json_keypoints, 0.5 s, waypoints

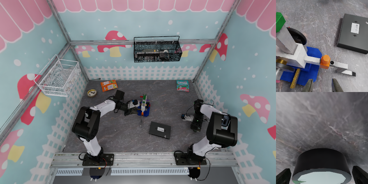R 221 -413 21, -13 -23 -97, 88 -48 0, 92. L 311 54 100, 0 -83 -56, -100 -1 2, 28. Camera -125 46 876, 63 -1 -78, -1 -100 0
{"right": {"points": [236.1, -386.0, 136.5, 171.9, -386.0, 20.6, 270.3, -440.5, 20.7]}, "left": {"points": [311.4, 152.8, 167.5, 287.0, 53.5, 100.4, 334.9, 53.8, 99.5]}}

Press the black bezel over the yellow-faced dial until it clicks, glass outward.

{"right": {"points": [236.6, -386.1, 138.4, 186.2, -393.5, 22.6, 256.0, -432.7, 22.5]}, "left": {"points": [311.4, 152.9, 167.4, 286.7, 53.6, 100.3, 335.1, 53.9, 99.4]}}
